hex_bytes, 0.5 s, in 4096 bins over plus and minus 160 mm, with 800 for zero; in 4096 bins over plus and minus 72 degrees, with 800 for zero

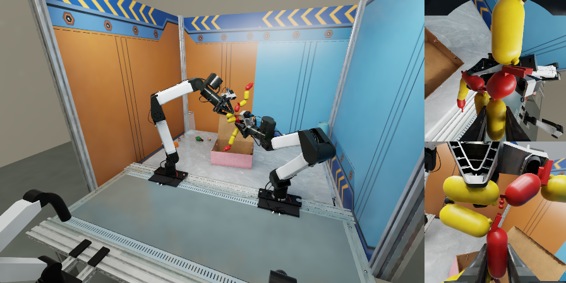R 144 330 1032, -69 -19 70, 70 -44 56, 26. L 100 268 1004, 76 59 -25, 28 -66 -70, 25. Camera 634, 0 39 92, 100 0 0

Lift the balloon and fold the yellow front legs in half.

7FC8007FF8017FE7FFFFF8028018007FD8017FF888
